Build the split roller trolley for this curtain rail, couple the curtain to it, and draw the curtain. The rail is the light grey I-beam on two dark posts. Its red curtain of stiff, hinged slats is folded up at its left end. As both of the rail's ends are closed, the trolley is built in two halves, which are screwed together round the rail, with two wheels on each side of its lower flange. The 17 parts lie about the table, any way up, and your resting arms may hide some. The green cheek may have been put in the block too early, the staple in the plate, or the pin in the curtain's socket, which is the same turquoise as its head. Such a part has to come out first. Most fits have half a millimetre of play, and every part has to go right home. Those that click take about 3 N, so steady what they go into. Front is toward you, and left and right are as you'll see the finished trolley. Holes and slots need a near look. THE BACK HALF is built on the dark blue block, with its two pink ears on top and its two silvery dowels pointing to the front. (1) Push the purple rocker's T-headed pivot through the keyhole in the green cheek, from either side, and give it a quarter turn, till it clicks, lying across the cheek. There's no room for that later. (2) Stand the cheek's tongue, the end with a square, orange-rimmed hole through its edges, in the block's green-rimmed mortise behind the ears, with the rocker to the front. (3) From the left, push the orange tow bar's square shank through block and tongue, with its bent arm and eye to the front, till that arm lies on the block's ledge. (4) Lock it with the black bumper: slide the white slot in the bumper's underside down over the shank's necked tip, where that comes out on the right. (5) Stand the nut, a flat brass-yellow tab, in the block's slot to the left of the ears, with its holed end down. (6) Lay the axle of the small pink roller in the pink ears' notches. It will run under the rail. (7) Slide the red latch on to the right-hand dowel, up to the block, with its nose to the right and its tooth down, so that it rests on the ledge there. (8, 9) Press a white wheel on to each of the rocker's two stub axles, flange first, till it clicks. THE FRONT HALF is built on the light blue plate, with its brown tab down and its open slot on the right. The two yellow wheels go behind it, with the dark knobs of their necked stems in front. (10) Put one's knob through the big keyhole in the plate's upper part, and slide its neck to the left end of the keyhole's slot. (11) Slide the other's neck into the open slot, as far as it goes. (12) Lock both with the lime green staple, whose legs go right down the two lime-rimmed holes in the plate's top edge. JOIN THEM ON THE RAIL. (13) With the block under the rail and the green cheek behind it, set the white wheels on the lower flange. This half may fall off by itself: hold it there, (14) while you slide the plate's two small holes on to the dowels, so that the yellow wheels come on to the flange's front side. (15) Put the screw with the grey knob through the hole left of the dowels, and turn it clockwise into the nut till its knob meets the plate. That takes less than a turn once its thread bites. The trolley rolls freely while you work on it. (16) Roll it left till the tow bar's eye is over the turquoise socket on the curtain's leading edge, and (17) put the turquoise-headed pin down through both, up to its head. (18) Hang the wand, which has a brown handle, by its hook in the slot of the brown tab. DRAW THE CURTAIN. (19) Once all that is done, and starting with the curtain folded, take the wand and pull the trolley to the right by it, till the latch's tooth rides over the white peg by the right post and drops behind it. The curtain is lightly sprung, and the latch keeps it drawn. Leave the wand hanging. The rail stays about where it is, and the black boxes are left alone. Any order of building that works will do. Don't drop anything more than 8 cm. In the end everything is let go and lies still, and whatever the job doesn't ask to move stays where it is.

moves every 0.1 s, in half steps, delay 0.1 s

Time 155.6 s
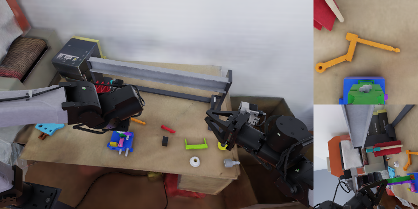C554 R536616322427514567504599484025 L470637331505587549599501487024

L506520499503502494490
L504522497
L503522494500502496490
L494524485494502501490
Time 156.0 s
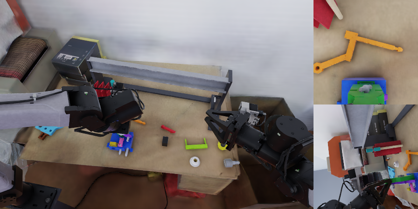C554 R536616322427514567504599484025 L469641331505587549599501487024

L487530476489504507490
L482538470485504510490
L476548465482504514490
L476548467482504514490
L478546469482504512490
L478546469482504512490
L480546467482504512490
L480546467482504512490
L480546467482504512490
L480546467482504512490
L480546467482504512490
L490524485491502507490
L500502500500500500490
L500502500500500500515
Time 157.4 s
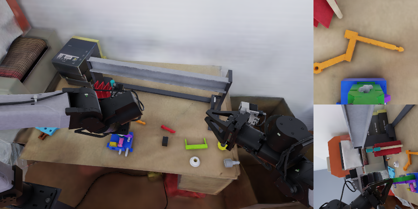C554 R536616322427514567504599484025 L469641331505587549599501488024

L500502500500500502515
L498504498500500502512
L498504498
L498502498
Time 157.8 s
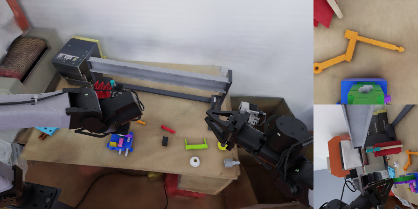C554 R536616322427514567504599484025 L469641331505587549599501488037

L496502498
L491496491498500504500
L488488486497498506500
L486474480
L489460474
L488448470500498502500
L484440466502496502500
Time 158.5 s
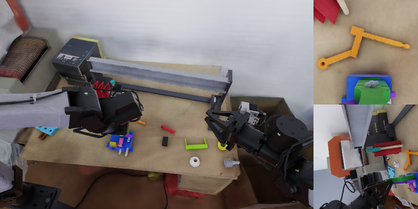C554 R536616322427514567504599484025 L467639328501588548599504490037

L483422456506488503500
L487406444510480501500
L487446462513468506500
L477504487516456514500
